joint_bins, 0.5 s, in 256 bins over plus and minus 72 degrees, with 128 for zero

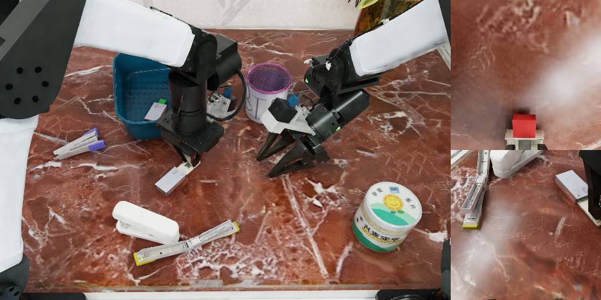R joints 19 118 65 -47 -57 -100, 249 -68 49, -36 77 -53, 91 42 -1, 38. L joints -40 118 81 -54 0 0, 284 69 20, -2 2 -100, -64 -77 0, 15. Camera -164 24 571, 65 -2 -76, -1 -100 2

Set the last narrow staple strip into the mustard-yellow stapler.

128 128 128 128 128 128 104 128 128 128 128 129 128 38
